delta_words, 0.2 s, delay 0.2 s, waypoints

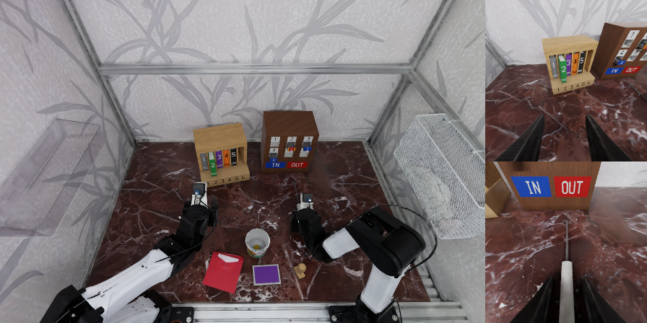R 224 875 478, -1 51 86, 100 0 1, 45. L -122 717 436, 7 35 94, 100 0 -7, 56. Camera 889, 0 77 64, 100 0 0

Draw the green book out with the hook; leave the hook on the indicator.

R left 1 down 1 tipaway 0 close 44 L near 1 tipaway 0 open 1
